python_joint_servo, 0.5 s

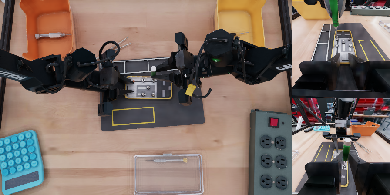R joints -16 103 34 44 -16 -7, 75 -27 82, -2 92 -39, 100 3 0, 14. L joints 12 109 32 41 11 8, 55 48 15, -2 -82 -56, -100 2 0, 21. Camera -110 -5 699, 19 1 -98, 0 -100 -1
right.servo_j([-0.287, 1.790, 0.598, 0.769, -0.287, -0.124])
right.gripper.move(0.014)
left.servo_j([0.218, 1.896, 0.561, 0.719, 0.192, 0.138])
left.gripper.move(0.021)

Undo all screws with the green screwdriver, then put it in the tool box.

right.servo_j([-0.441, 1.861, 0.749, 0.551, -0.728, -0.395])
right.gripper.move(0.000)
left.servo_j([0.215, 1.890, 0.567, 0.686, 0.188, 0.137])
left.gripper.move(0.020)
